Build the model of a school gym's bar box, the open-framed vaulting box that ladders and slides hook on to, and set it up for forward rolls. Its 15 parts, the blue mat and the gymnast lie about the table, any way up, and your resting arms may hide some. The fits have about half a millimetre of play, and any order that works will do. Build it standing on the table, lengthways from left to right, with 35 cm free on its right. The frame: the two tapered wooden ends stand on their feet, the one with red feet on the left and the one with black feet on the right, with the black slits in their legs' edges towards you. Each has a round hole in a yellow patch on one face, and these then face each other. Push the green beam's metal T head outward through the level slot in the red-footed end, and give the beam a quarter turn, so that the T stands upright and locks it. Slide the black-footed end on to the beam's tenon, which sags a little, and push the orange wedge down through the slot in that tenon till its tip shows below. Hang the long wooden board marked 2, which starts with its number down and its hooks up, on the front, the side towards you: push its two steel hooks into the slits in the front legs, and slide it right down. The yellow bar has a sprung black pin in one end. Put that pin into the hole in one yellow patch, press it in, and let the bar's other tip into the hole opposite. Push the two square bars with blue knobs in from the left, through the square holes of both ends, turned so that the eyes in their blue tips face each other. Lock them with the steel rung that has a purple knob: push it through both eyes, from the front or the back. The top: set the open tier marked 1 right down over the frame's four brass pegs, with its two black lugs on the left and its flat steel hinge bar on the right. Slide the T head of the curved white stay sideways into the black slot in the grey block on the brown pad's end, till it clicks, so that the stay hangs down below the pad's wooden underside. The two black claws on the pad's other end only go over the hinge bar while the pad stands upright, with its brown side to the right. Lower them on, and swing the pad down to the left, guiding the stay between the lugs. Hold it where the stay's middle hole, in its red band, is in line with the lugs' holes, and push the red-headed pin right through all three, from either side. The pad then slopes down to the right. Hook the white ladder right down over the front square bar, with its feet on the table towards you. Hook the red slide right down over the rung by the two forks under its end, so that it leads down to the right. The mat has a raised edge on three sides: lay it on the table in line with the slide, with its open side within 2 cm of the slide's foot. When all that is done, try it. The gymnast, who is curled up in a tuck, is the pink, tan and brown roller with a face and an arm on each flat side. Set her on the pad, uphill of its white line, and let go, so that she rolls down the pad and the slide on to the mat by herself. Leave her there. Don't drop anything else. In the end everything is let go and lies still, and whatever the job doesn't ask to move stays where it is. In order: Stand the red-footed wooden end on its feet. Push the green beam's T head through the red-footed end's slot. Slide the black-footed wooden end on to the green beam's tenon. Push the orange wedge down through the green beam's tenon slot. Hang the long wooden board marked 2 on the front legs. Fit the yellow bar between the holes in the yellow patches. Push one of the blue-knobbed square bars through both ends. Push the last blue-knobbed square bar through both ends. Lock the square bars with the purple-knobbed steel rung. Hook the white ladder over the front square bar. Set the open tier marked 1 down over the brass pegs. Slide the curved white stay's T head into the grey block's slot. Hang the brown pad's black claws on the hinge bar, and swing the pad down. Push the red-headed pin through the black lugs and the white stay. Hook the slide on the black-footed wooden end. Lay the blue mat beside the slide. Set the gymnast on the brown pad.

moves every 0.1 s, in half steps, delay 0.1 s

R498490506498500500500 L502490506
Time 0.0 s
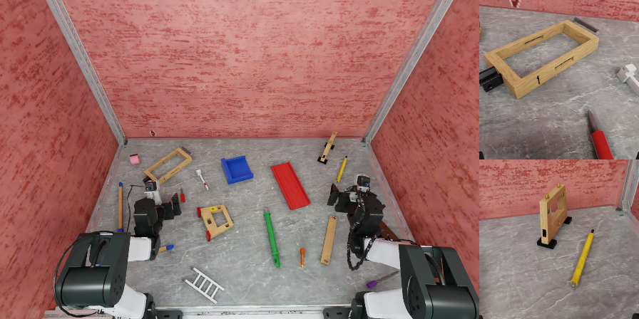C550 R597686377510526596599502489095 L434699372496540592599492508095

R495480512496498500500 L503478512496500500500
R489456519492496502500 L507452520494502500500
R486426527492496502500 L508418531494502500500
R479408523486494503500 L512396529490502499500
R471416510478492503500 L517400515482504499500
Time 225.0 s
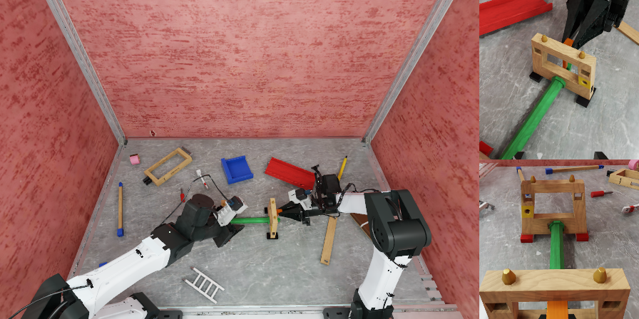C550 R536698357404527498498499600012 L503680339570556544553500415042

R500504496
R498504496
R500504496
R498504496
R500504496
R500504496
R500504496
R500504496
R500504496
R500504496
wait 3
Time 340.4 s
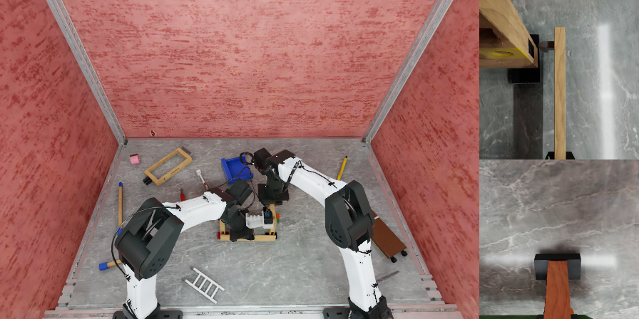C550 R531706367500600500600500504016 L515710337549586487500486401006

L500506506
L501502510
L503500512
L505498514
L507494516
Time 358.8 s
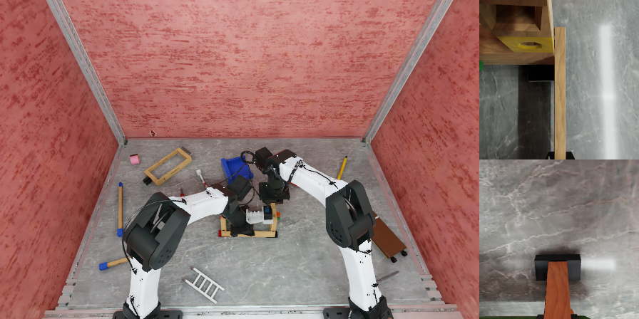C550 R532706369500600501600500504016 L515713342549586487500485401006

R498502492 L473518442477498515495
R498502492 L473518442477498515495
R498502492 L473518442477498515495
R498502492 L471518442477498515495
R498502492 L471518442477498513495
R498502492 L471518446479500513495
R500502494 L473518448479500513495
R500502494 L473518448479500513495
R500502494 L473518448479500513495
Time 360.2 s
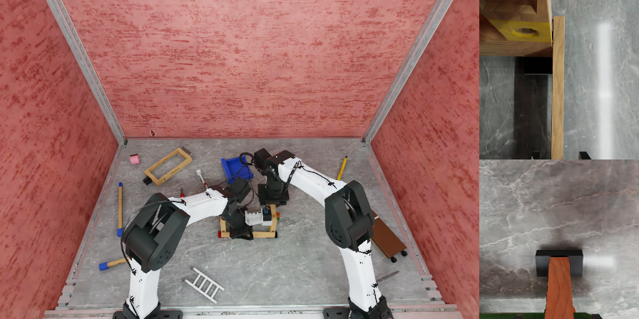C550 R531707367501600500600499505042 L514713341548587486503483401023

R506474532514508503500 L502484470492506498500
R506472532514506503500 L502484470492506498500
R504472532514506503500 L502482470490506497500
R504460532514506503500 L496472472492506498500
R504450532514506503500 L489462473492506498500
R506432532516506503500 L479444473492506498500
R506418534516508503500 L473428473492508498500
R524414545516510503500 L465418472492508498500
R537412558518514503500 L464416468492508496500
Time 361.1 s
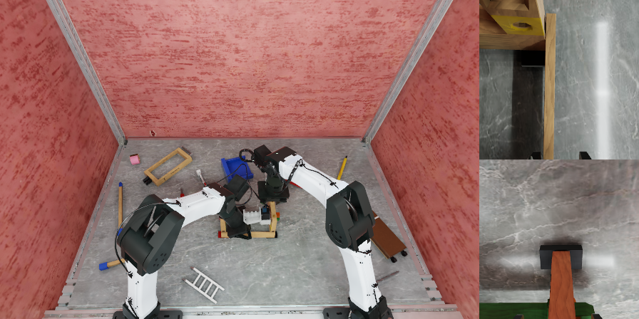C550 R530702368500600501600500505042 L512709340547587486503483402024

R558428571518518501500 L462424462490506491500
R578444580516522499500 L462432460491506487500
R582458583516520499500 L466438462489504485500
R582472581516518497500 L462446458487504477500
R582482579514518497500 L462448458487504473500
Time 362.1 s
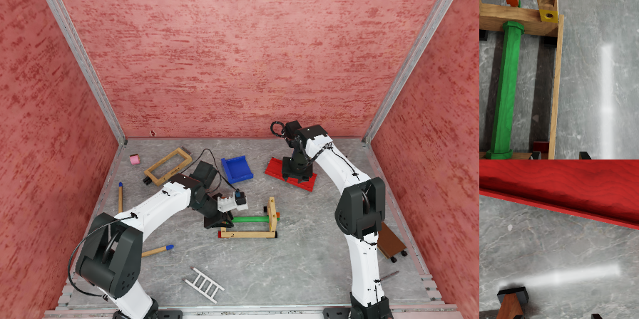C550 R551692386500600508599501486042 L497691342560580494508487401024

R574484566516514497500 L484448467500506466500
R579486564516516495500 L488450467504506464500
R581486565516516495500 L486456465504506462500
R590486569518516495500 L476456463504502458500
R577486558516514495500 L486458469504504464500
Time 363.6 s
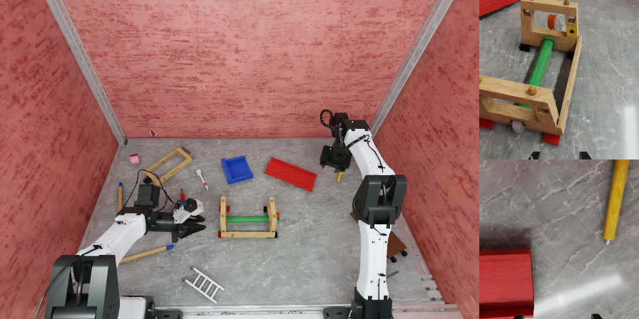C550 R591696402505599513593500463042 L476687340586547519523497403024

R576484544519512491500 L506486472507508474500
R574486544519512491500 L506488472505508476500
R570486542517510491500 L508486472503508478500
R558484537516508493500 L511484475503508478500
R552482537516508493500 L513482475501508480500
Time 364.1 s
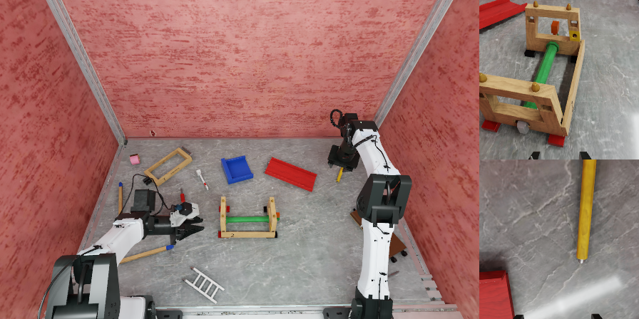C550 R599697405507599514591499459042 L474689340588541522524501403024

R548482533516508493500 L513482475499510482500
R548482533516508493500 L513478475499510484500
R550484533516508493500 L513478475497508484500
R552484531514508493500 L513480475497508484500
R552486531514508493500 L513480475497508484500
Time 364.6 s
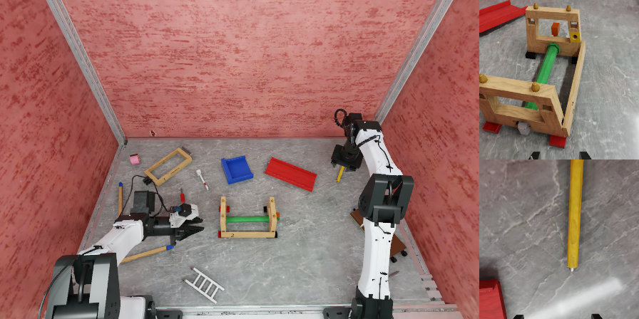C550 R603697405507599515590500457042 L474689340589540523524503403024

R544486530514508493500 L513480475495510484500
R538482530514506493500 L514482473495510484500
R534480530514506493500 L514482473495508484500
R532480530514506493500 L514480473495508484500
R533480528514506493500 L514482473495508484500
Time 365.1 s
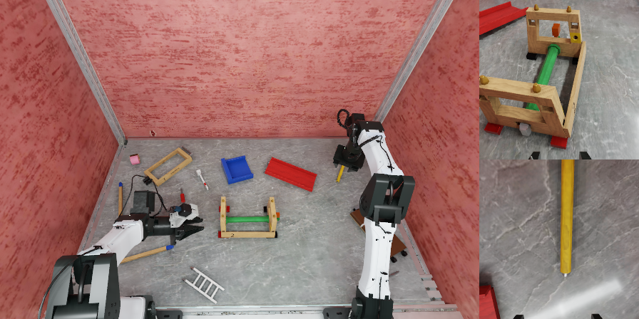C550 R605698406508599515590499457042 L474689340589540523524504403024

R533480528514506493500 L514482473495508484500
R533480528514506493500 L514482473493508484500
R533480528514506493500 L514482473493508484500
R533480528514506493500 L514482473493508484500
R533480528514506493500 L514482473493508484500
R531482526512506493500 L514482473493508484500
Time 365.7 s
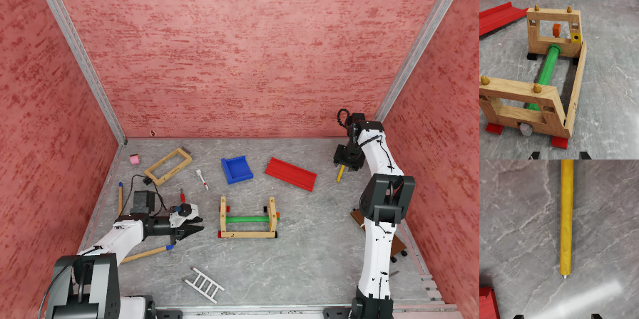C550 R605698406508598516590499456042 L474689340589540523524504403024

R523488519510504495500 L514482473493508484500
R511496511506502496500 L512484473493508486500
R502500504 L509488478495508488500
L507492484496506492500
L505494490498504494500
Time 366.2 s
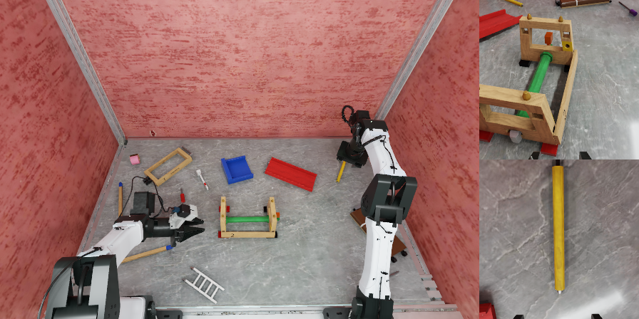C550 R609695410511597521589500454042 L475687337591536520522500402024

R500502496 L504494494
R500502496 L504494494
L504496494
L504496494
L504496494
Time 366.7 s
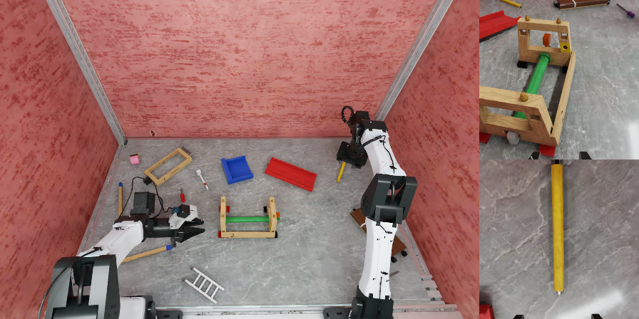C550 R609696409511597521589499454042 L475687337591535520521500402024

L504496494
L504496494
R498494500 L502496496
R500494500 L502496496
R500492500
R498492500
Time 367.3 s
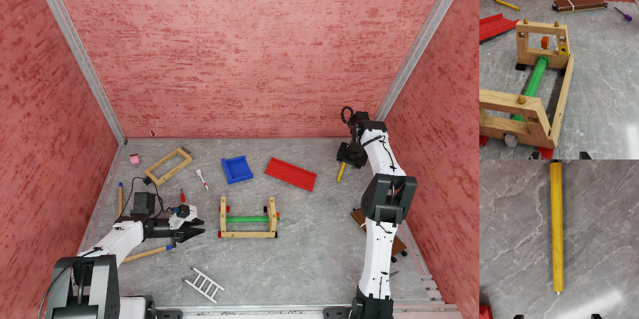C550 R609697409511597520589499454042 L476686337592534519521499402024

R498492500
R500492500
R504518508
R507542516
R511562523
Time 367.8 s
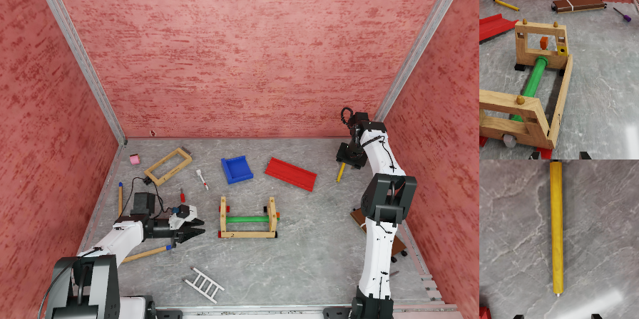C550 R609698409511597520589499454042 L476686336592534519520499402024

R513570527504500498500
R513566525
R511564521
R509554521
R509542515
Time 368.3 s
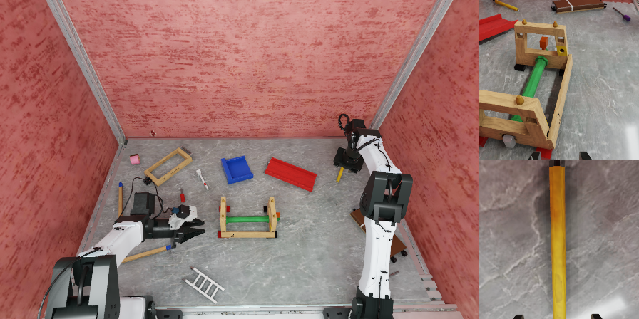C550 R610708413512597522589499454042 L476686336592534519520499402024

R509542511
R508540508
R508540506
R506536502
R506534502
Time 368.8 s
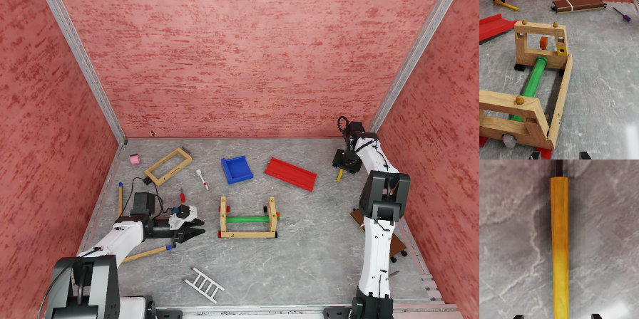C550 R611712415512596523589500454042 L476686336592534519520499402024

R506534502
R506536504
R506536502
R504532500
R504524500
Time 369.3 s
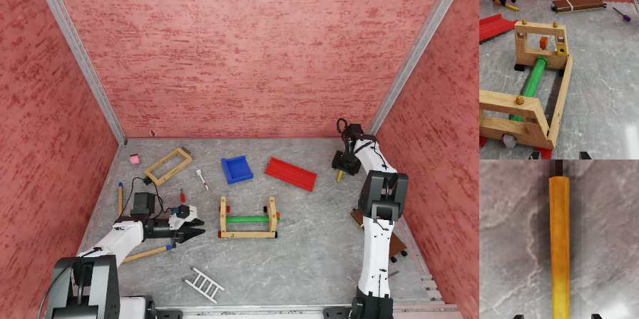C550 R611715415512597523589500454042 L476686336592534519520499402024

R504520500
R504520498
R504520498
R504520498
R504520498
R504520498
R504520498
R504520498
R502520498
R502516498
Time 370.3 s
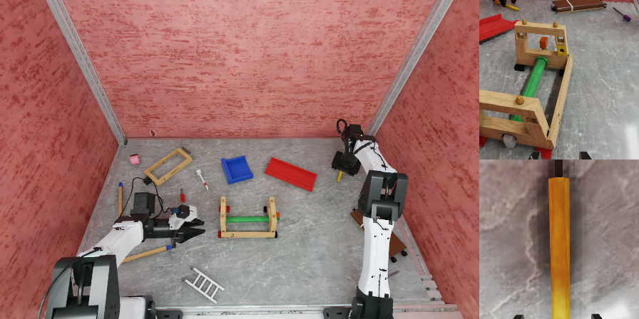C550 R611717415512597523589499454042 L476686336592534519520499402024

R502506500
hold
hold
R500500502502500500460
R500500502500500500460
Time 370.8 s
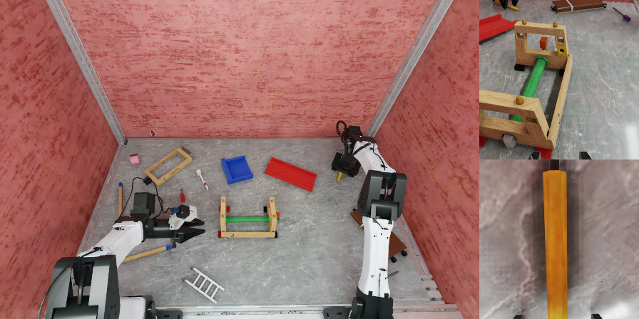C550 R612718415512597522589499454031 L476686336592534519520499402024

R500500502500500500479
R500500500500500500490
R500498500500500500490
R500498500500500500489
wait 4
R500490500 L501500516504502502526
R500482500 L502502530506504502526
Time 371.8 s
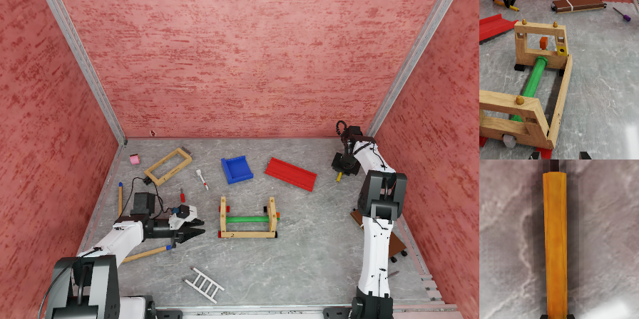C550 R612718415512597522589499454011 L476686336592534519520499402029

R496464500 L505508558508508504515
R492446500500498500490 L508520577510512507500
R492452500 L509520563510510507500
R476450493500492500490 L509528561512510507500
R461446488498486498490 L511534563512510509500
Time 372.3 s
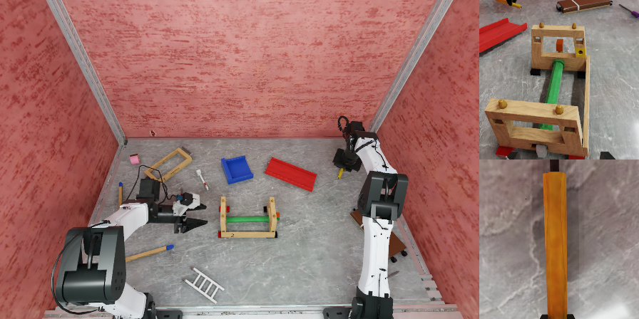C550 R612713416513596523589499454011 L477687348593534516515504401049

R453438485500484498490 L512542573512512509500
R437418487504478496490 L512546569511510511500
R420400490508472496490 L511548559511510511500
R415386485512468497490 L511550553511508511500
R435402486510476497490 L506544538507506510500
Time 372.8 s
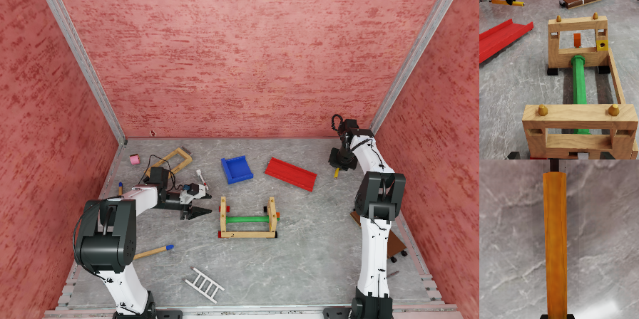C550 R604708415511597522593497464011 L479691360593534511508511401049

R437414479508476496490 L504542528505504510500
R435420474506474496490 L503540524503502510500
R424420468506470496490 L503542524503502510500
R433422474508474496490 L501540518501502510500
R431416472510472497490 L499534512501500510500
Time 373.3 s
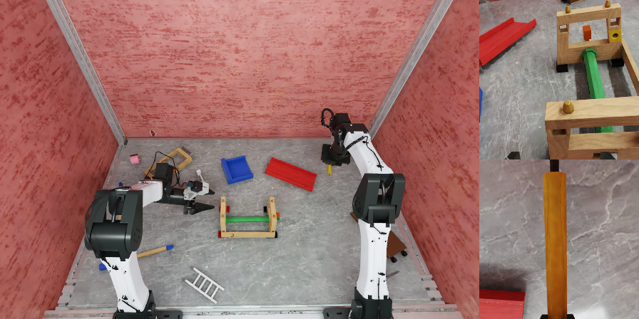C550 R592698412509596526598496479011 L481695366593534509505515401049

R432416466510472497490 L498528508499500510500
R426416460508468496490 L498528506499500510500
R438426467508474498490 L498528504497500510500
R436426462510472499490 L498530502495498510500
R436428454508472498490 L498532500493498510500
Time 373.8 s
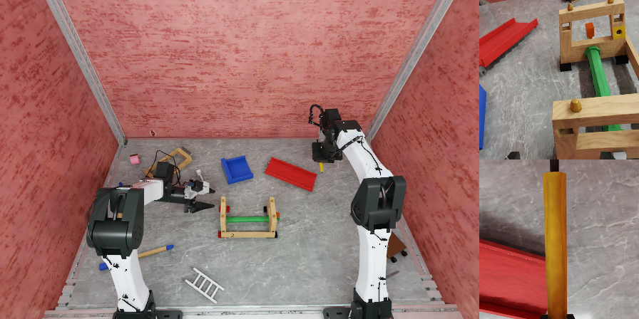C550 R581689408507595530600495495011 L481695367593535510504517402049

R427424448508468496490 L498532500493498510500
R436428462510472499490 L496530500496498508500
R436430456510470499490 L496530500496498508500
R441436449510470499490 L496530500494498508500
R433436438510466497490 L496530500494498508500
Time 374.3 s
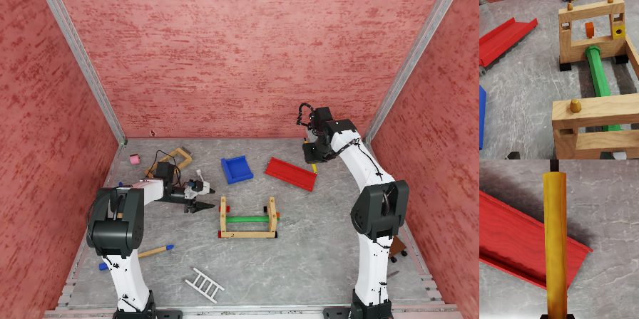C550 R570682402503594534599492512011 L481695367593535509503517402049

R443438453510472499490 L496530500494498508500
R440436455512470501490 L496530500494498508500
R443440449512470499490 L496530500494498508500
R439442439510466499490 L498526500496498508500
R430438430512462499490 L498518500498498506500
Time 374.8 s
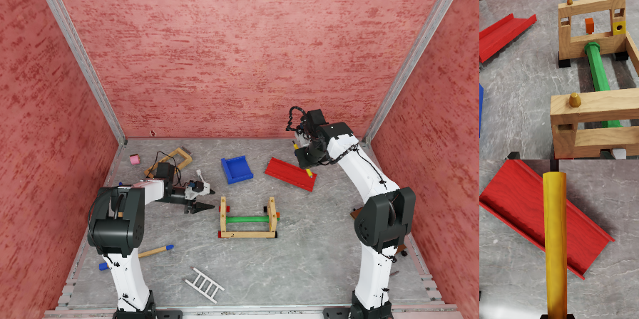C550 R561676394500594535595489528011 L481697367593536509504516401049

R430436428514460499490 L500510500
R440446431512462499490 L500506500
R442450431514462499490 L500506498
R442456429514460499490 L500506498
R448460433512462501490 L500506498
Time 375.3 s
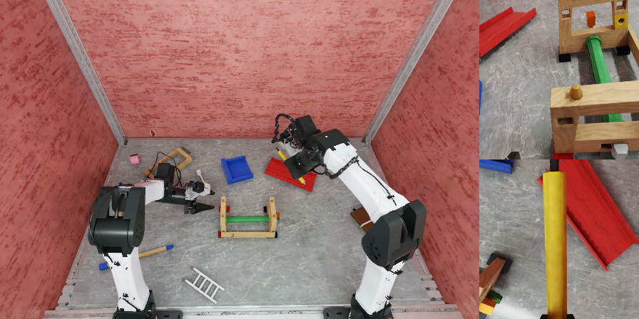C550 R548670380494593537584485552011 L481698367592538510504516401049

R448460433514460501490 L500504498
R446464431516458501490 L500506498
R451470437514464501490 L500506498
R450476433514460501490 L500506498
R450480433514458503490 L500506498
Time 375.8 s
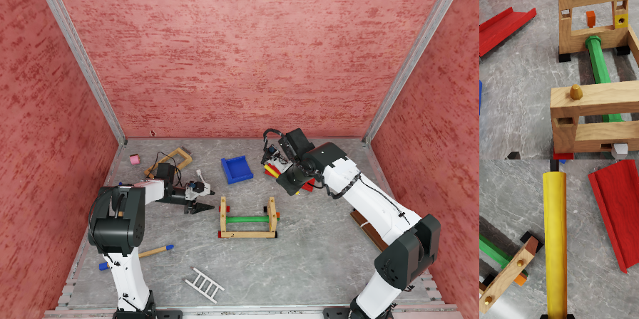C550 R539668366488592538568480570011 L481698367592538510504516401049

R459484442512464503490 L500506498
R455490439512462503490 L500504498
R451498437514460503490 L500504498
R457502442512464503490 L502504496
R457510444510464503490 L502504496
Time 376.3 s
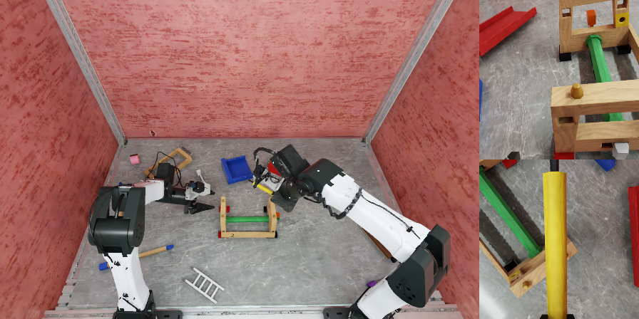C550 R532671354483592536549476584011 L481698367592538510504516401049

R457518450512464503490 L502504496
R459524450510464503490 L500504496
R458534454508466502490 L500504496
R460538464508470502490 L500504496
R460548464508470502490 L500502496
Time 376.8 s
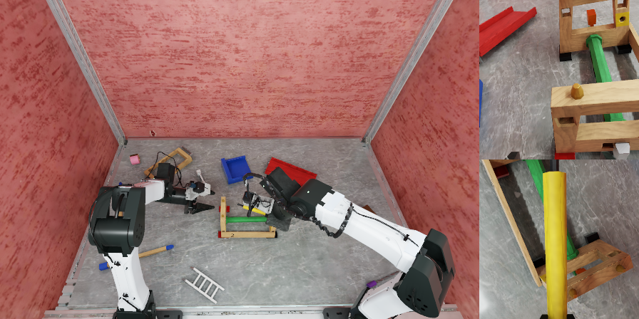C550 R526681344480593532529474592011 L481698367592538510504517401049

R467528474508478504490 L500502496
R471528480506482506490 L500502496
R475526489506486506490 L500502496
R477536485502488504490 L500504496
R477536483500488502490
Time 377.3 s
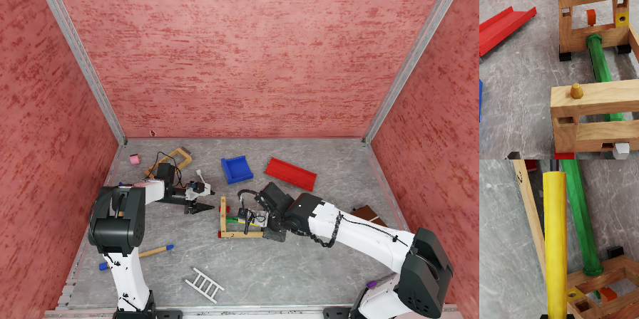C550 R524690339479593531518473595011 L481699367592538510504516401049

R477532487500490502490
R481522489500492502490
R485520487500492504490
R487516489500494504490
R489520487500494502490
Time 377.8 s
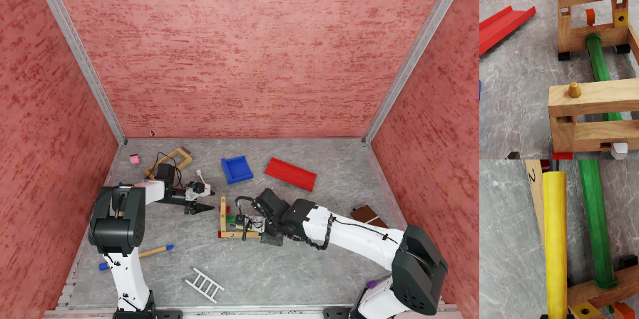C550 R522696338479593530514473595011 L481699367592538510504516401050

R487518487500494502490
R487520487498494502490
R489522487498494502490
R489516487
R491510487
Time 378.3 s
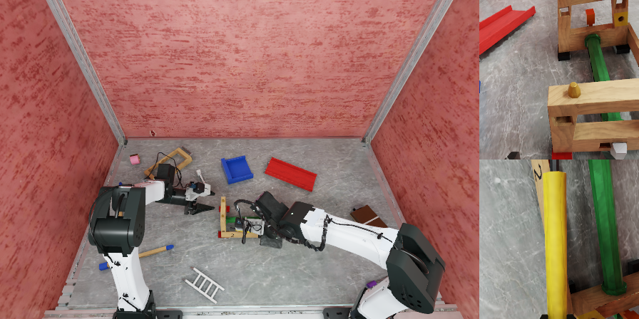C550 R522699338479593529512473595011 L481699367592538510504516401050

R489504489
R489502489
R489504487
R491504487
R491504487
R491504487
R491504487
R491504487
R493502490
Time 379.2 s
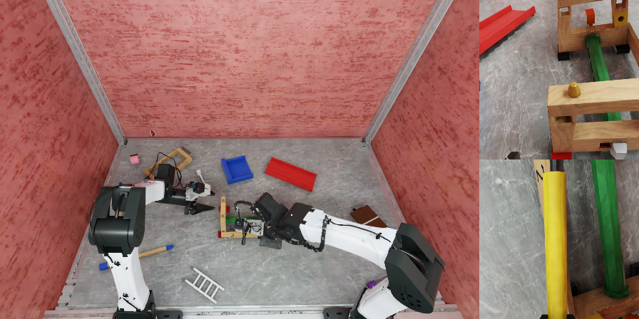C550 R521700338478593530512472595011 L481699367592538510504515401050

R496500496
R498500498
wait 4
R498504502 L506500500
R500508506 L512502501
R499508510 L514504501
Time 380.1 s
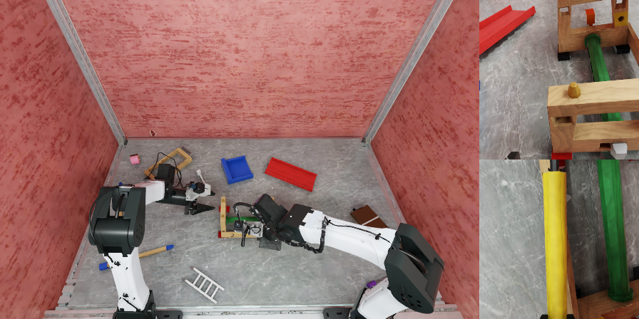C550 R521700337478593529511473596011 L481699367592538510504516401050

R501512512 L514502501500502500500
R501514514 L514502503
R503512516 L512502505
R503512516 L514502505
R503512518 L514504505
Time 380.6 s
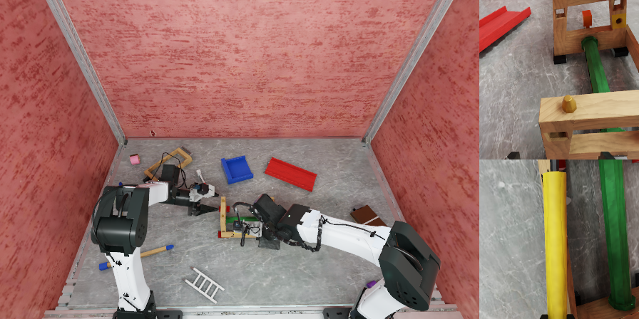C550 R520702338477593529510473596011 L484700366592538508502515401050

R503510516500502498490 L514504505
R505512518 L514504507
R503512518 L516504509
R503508520 L514504507
R501502516 L514504507
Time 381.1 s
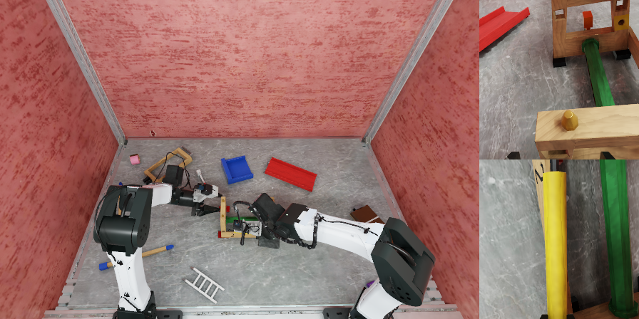C550 R520705340478593528510473596011 L487701366592538508502515401050

R501498514 L514504507
R501498510 L512504509
R501498510 L514504509
R501498510 L516504509
R504498508 L514504509
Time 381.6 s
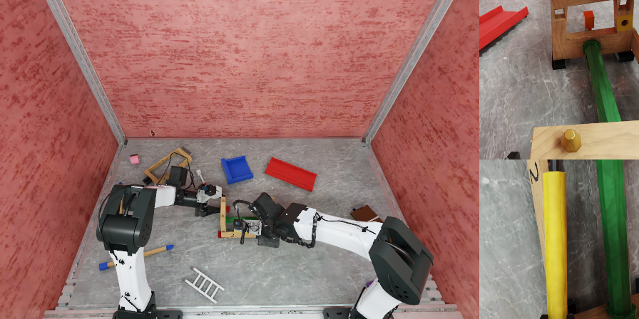C550 R520705341478593529510473596011 L490703366592538507502514401050

R504498508 L510500509
R502498508 L504498508
R504498508 L500498506
R504498508 L500498506
R504498508 L500498504
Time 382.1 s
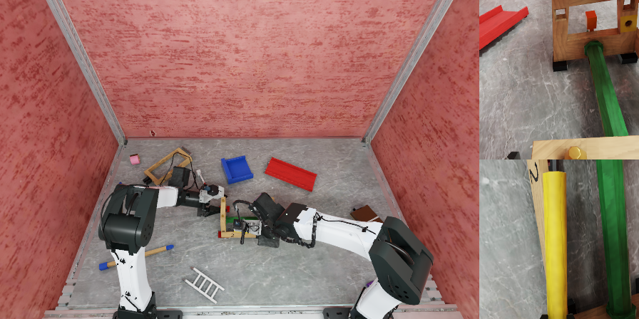C550 R520705341478593529510473596011 L492703367592538508502514401050

R504498508 L500496506
R504498508 L500496506
R502498508 L500496504
R500498506 L500496504
R498498504 L500496506
R498498502 L500496506
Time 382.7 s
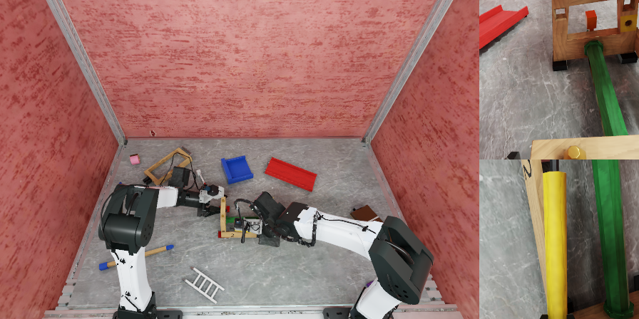C550 R521706341479593529510473596011 L492703367592538508503514401050

R496496502 L500496506
R498496502 L500496506
R498496502 L500496506
R498496502 L500496506
R496496502 L500496504
R496496502 L500496504
R496496502
R498496502
R496496502
R496496502
R496496502
R498496502
R498496502
R496496502
R498496502 L500498502500500498460
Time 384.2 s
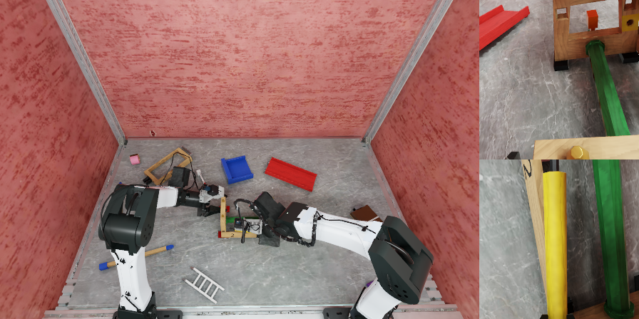C550 R521706341479593529510473596011 L492703367592538508503515401050

R498496502 L500498502500500498460
R496496502 L500498502500500498468
R496496502 L500498500500500500481
R496496502 L500498500500500498481
R498496502 L500498500500500498481
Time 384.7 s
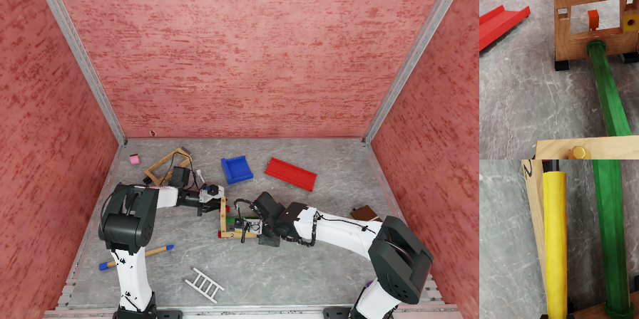C550 R521706341479593529510473596011 L492703367592538509503515401020

R496496502
R498496502
R498496502
R498496502
R498496502
R498496502 L502498498
R498496502 L502498496
R498496502
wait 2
